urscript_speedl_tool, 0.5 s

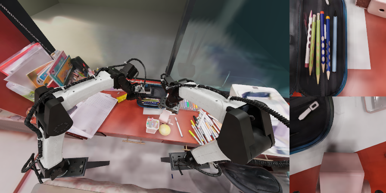R 164 556 268, 1 100 3, 92 0 -39, 71. L -11 512 328, 55 84 0, -8 6 -100, 16. Camera 637, 3 83 55, 100 -4 0

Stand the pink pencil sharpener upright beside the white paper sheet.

speedl(in_tool([0.001, 0.002, 0.034, 0.00, 0.00, 0.01]), a=5) # right
rq_move(61) # right
speedl(in_tool([0.002, 0.001, -0.001, 0.00, 0.00, 0.00]), a=5) # left
rq_move(212) # left
